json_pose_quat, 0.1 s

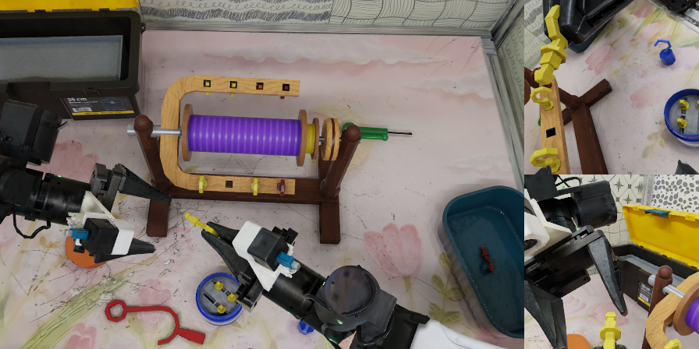R 194 20 258, 55 83 3, 83 -55 7, 5. L 226 104 216, -8 -90 -43, -78 32 -54, 66. Camera -3 -11 843, 43 -4 -90, -1 -100 4
{"right": {"position": [0.194, 0.020, 0.258], "rotation": [0.317, -0.601, -0.353, -0.643], "gripper": 0.005}, "left": {"position": [0.226, 0.104, 0.216], "rotation": [0.259, 0.347, -0.772, 0.466], "gripper": 0.066}}

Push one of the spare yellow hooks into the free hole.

{"right": {"position": [0.210, 0.013, 0.242], "rotation": [0.254, -0.720, -0.294, -0.575], "gripper": 0.000}, "left": {"position": [0.241, 0.110, 0.211], "rotation": [0.151, 0.287, -0.789, 0.522]}}
